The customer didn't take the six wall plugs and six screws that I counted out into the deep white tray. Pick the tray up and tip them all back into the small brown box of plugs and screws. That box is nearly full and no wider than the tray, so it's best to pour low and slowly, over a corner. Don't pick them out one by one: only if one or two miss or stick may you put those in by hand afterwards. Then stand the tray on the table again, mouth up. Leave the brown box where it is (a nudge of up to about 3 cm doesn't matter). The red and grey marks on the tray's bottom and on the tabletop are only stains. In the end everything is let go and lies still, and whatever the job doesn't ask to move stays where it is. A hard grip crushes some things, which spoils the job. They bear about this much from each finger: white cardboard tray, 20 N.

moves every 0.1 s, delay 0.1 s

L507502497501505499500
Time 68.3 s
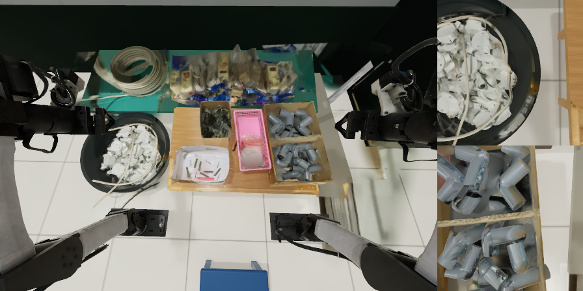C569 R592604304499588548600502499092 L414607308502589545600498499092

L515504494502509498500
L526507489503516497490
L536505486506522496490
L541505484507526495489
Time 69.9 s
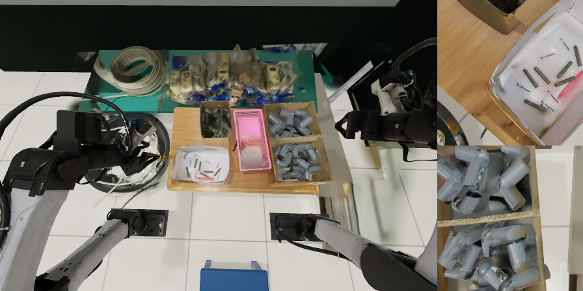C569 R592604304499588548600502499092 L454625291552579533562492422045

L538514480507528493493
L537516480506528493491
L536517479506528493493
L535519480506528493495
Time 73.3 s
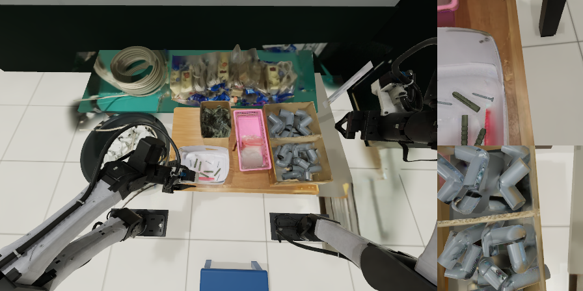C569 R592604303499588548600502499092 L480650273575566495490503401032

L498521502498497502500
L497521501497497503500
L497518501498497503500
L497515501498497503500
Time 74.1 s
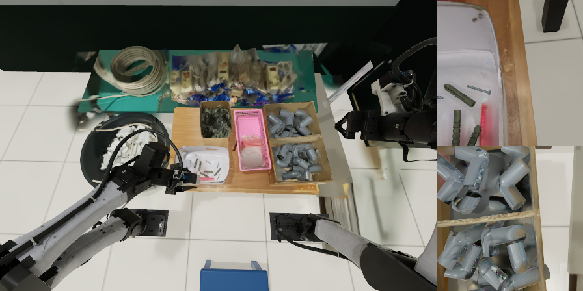C569 R592604303499588548600502499092 L480658273575566495491503400032

L498509505499498502483
L498508505499498502491
L497506503499498502500
L497504503499498502500
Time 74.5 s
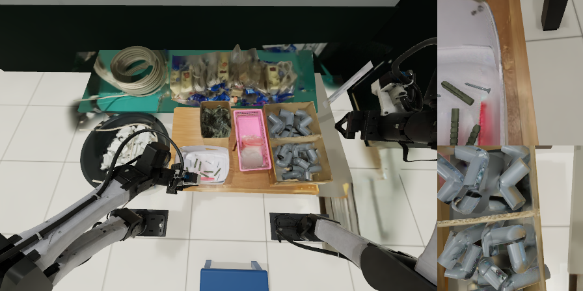C569 R592604303499588548600502499092 L480660274575566494491502400015

L497504503499498502500
L498503503
L498503503
L498503503
L498502503
L499501502
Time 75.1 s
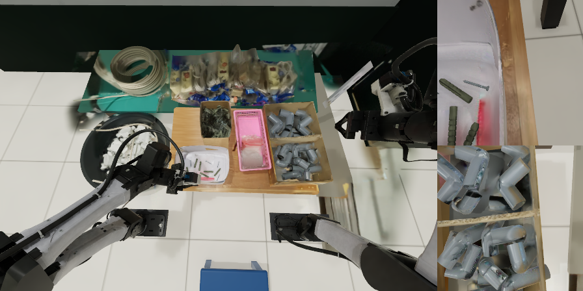C569 R592604303499588548600502499092 L480661274574567494491501400015

hold
hold
hold
L500499501500499500491
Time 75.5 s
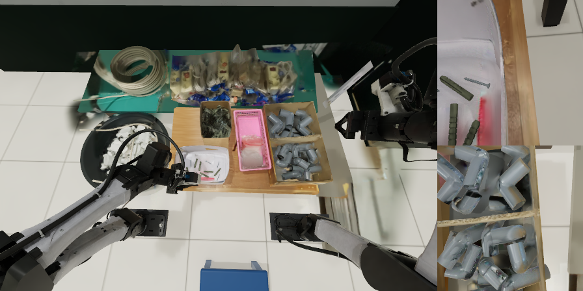C569 R592604303499588548600502499092 L480661274574567495491502400015

L500499501500499500491
hold
hold
hold
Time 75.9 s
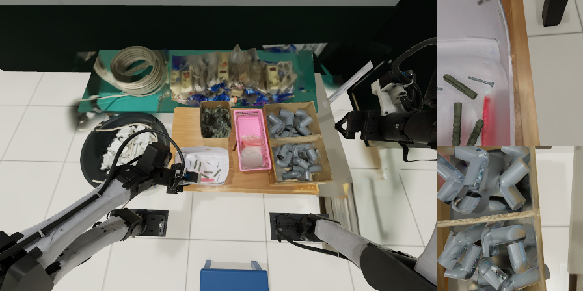C569 R592604303499588548600502499092 L480661274574567495492501400003

hold
L500496499
L500493497
L500483495
L501474494
L503461499
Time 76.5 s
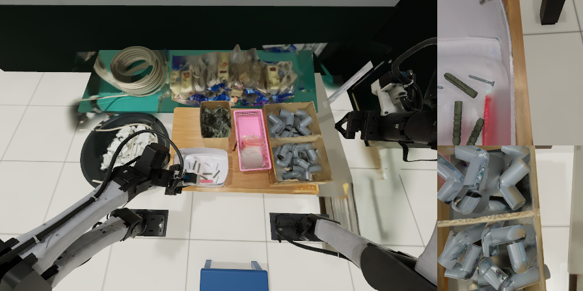C569 R592604303499588548600502499092 L478659272572569494494498400003

L506451503504501497500
L507443505507502499500
L507440504508503501500
L506442508512503506500
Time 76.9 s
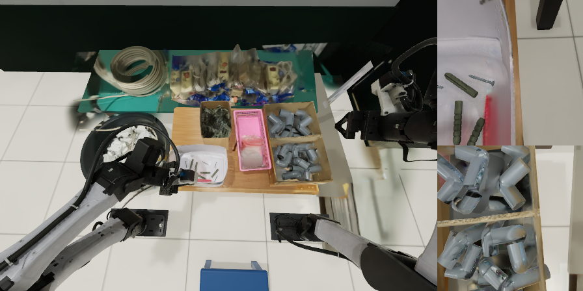C569 R592604303499588548600502499092 L478646272571570494494498400003

L505446512514503509500
L503456517515502512500
L502465521516502514500
L501479517512502510500
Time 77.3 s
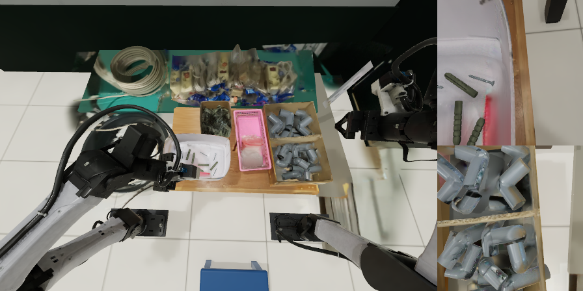C569 R592604303499588548600502499092 L479630274564577500492507401003

L501489511509502505500
L501495505506503503500
L502496502504503501500
L503495501504503500500
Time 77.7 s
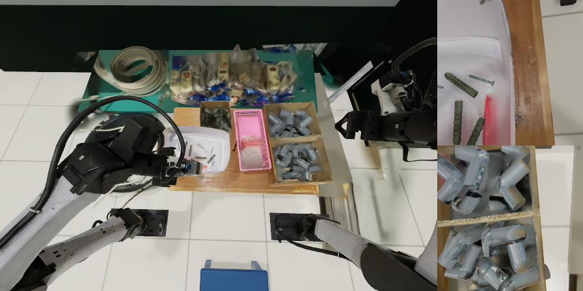C569 R592604303499588548600502499092 L478627278558581505492512401003

L503494500503503500500
L503494500503503499500
L502496500
hold
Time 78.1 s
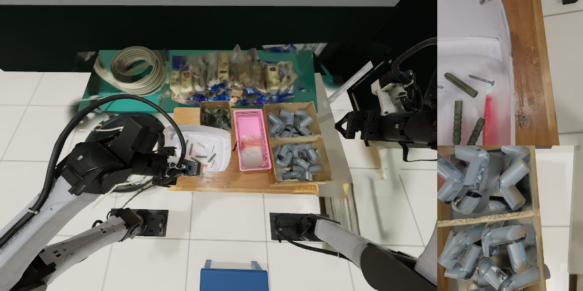C569 R592604303499588548600502499092 L479626278558581506490515402003

hold
hold
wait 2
L501496511504501506500
L500493521509501512500
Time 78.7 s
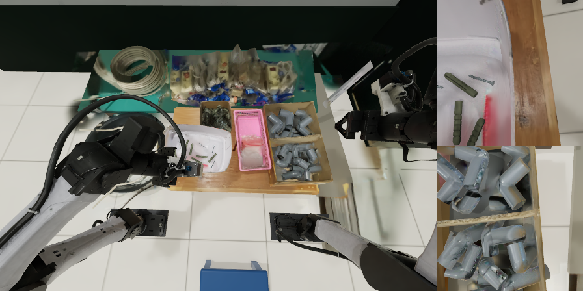C569 R592604303499588548600502499092 L479626278558581506489516402003

L499493533514501517500
L496496538516501520500
L493497542517501521500
L492499544517501522500
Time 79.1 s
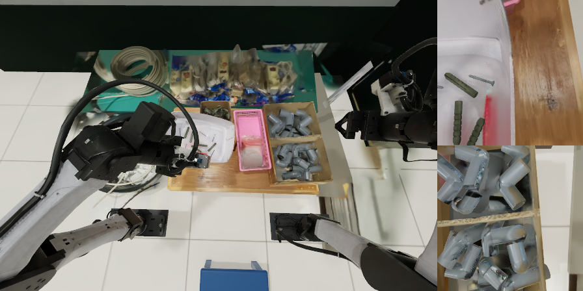C569 R592604303499588548600502499092 L480622287546588515483525405003

L491500547518502522500
L490501549518502522500
L490502534513501517500
L489502535513501518500
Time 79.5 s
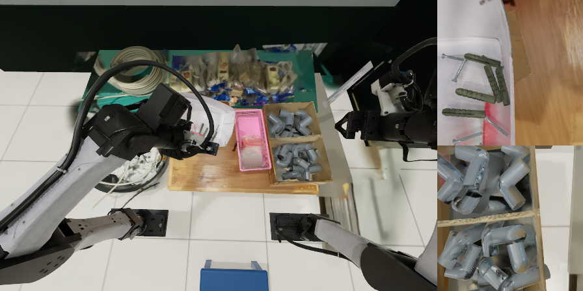C569 R592604303499588548600502499092 L480622302528591530473537411003

L489501539514501519500
L490502546515501522500
L489505549515501523500
L489503537512500518500
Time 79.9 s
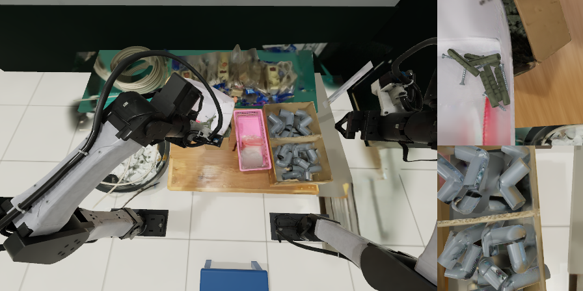C569 R592604303499588548600502499092 L479622314513590540464542417003

L488503536512500518500
L488502538513499519500
L489504543515499522500
L487508543515499524500
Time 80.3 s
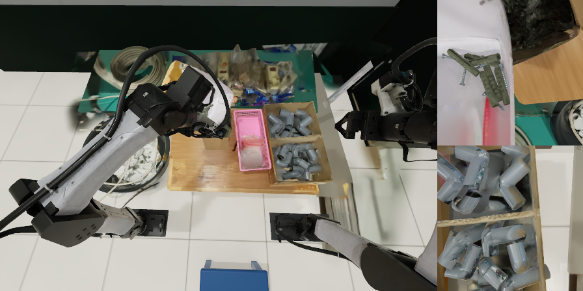C569 R592604303499588548600502499092 L479623324502587549456545423003

L487508539515499526500
L489507535516499527500
L491507528516499527500
L493508522516499527500
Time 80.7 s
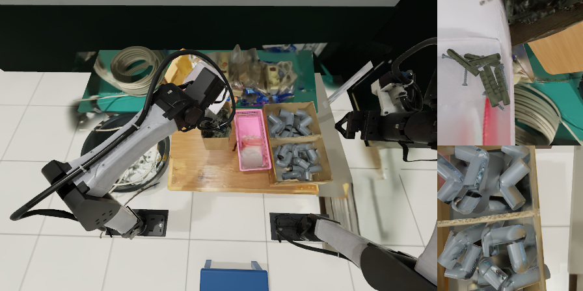C569 R592604303499588548600502499092 L479626337484576564443546432003

L492509513513498526500
L492513506511497526500
L494512500510496524500
L496509497510496523500
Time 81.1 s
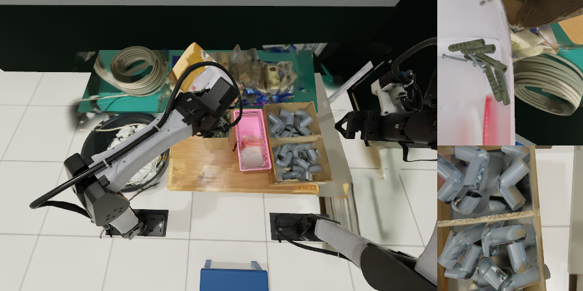C569 R592604303499588548600502499092 L481627340474564572435543438003

L496506496510496522500
L497505496510496521500
L496505496511496520500
L497505496511496519500
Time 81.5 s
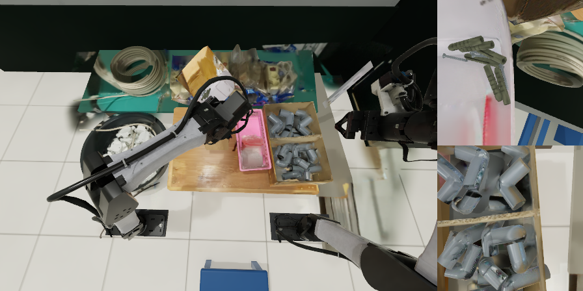C569 R592604303499588548600502499092 L484627338465553577428537442003

L497504496511496519500
L497504496511497519500
L498505495511497519500
L498505494511497520500
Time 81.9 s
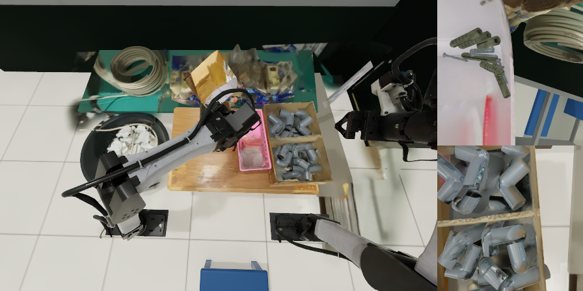C569 R592604303499588548600502499092 L487628336459541582423533445003

L498504494510496519500
L497503495510496518500
L496501496510496515500
L498494496512497514500
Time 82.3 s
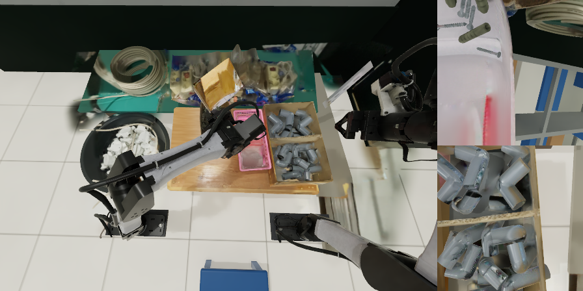C569 R592604303499588548600502499092 L489629334454528584418523447003

L500491495513497514500
L499493496510497512500
L497496498508497509500
L497495501507498504500
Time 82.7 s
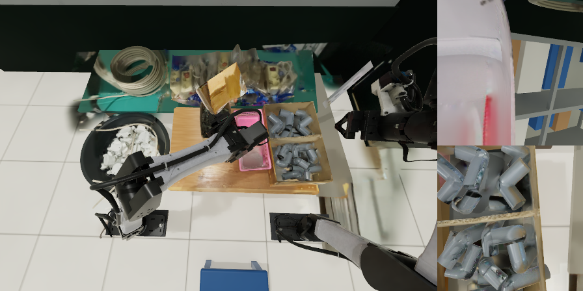C569 R592604303499588548600502499092 L490628333451519585416517448003

L497494502507498503500
L495495501505498504500
L494496499504498505500
L494498499503498504500
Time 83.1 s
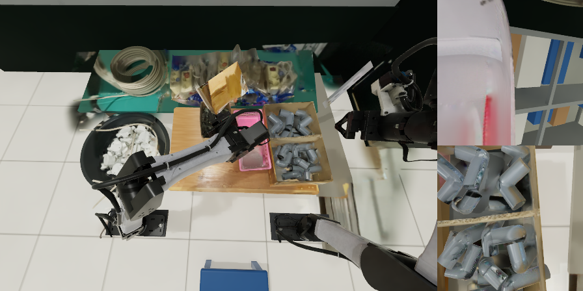C569 R592604303499588548600502499092 L491627333451515586417519448003

L496500500502499503500
L498502500
L498503500
L498502500
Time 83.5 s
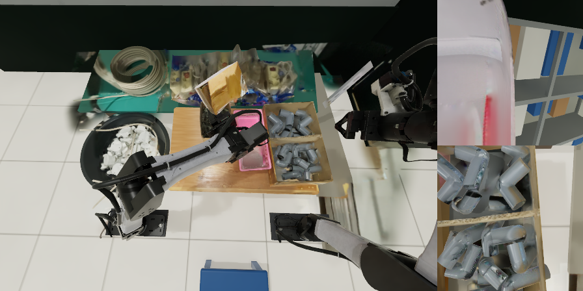C569 R592604303499588548600502499092 L490626333450512585417519448003

L499502500
hold
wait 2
L495504504496500493500
L490507507492500487500
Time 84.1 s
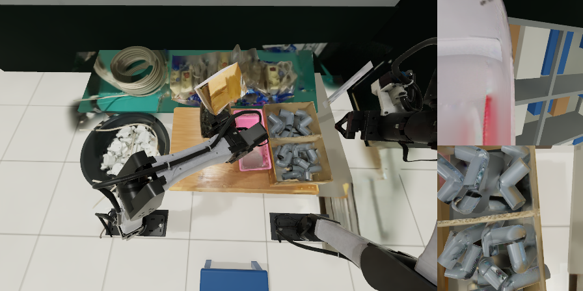C569 R592604303499588548600502499092 L490627333450513585417519448003

L486504509487500481500
L481495510486499477500
L481488510486499473500
L485487509487500472500
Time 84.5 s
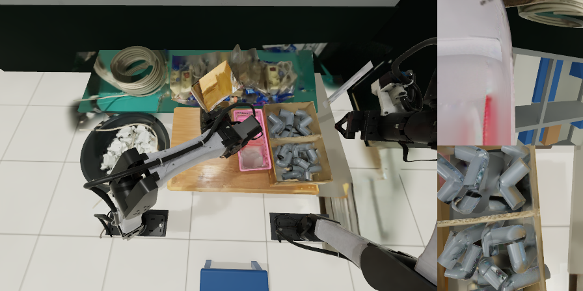C569 R592604303499588548600502499092 L485631336450529582420522444003

L488488509488500471500
L490489508488500471500
L492486505488501470500
L494482502488501468500
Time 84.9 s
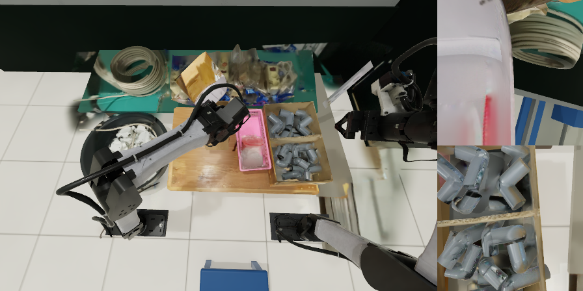C569 R592604303499588548600502499092 L478632339456550575428530438003

L498478495488501468500
L503474489489500468500
L508473481490500468500
L510474477490499468500
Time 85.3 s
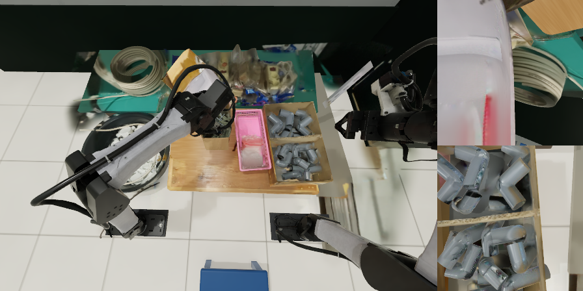C569 R592604303499588548600502499092 L474630338468569565436535431003

L511475470489498467500
L512475465489498467500
L513476460489498467500
L513479456488497468500
